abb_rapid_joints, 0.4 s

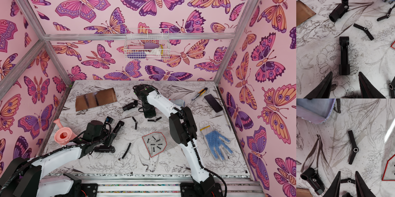R joints 35 133 119 -71 8 112, 404 -58 64, 12 -7 -99, -97 -20 -11, 27. L joints -25 71 26 -1 1 2, 286 166 60, 61 -32 -73, -47 -88 0, 53. Camera -116 -51 884, 62 0 -78, 0 -100 -1
T_ROB_R: MoveAbsJ [34.6,133.2,119.3,-71.4,7.8,112.3], vmax, fine, tool0;
T_ROB_R: g_MoveTo 27.2;
T_ROB_L: MoveAbsJ [-25.2,71.3,26.3,-1.5,1.2,2.4], vmax, fine, tool0;
T_ROB_L: g_MoveTo 52.5;

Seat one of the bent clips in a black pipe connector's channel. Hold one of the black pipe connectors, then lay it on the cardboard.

T_ROB_R: MoveAbsJ [34.9,137.0,122.7,-74.9,7.8,113.4], vmax, fine, tool0;
T_ROB_R: g_MoveTo 25.7;
T_ROB_L: MoveAbsJ [-25.2,71.2,26.7,-1.0,1.1,2.3], vmax, fine, tool0;
T_ROB_L: g_MoveTo 51.9;
